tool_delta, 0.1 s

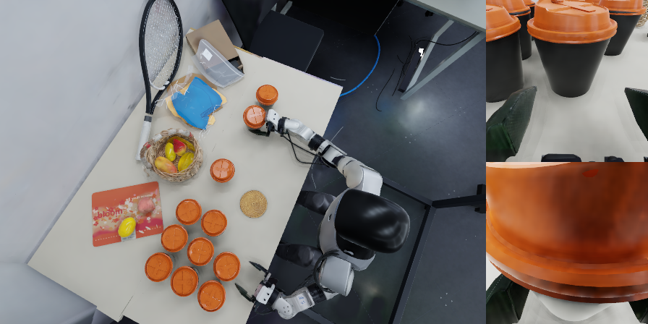R 44 908 419, -95 21 23, 23 0 97, 68. L 7 911 -157, -81 18 56, 56 -1 83, 81. Camera 955, 0 96 27, 100 0 0

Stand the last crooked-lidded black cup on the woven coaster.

R506500501501501501490 L500499497501500499501
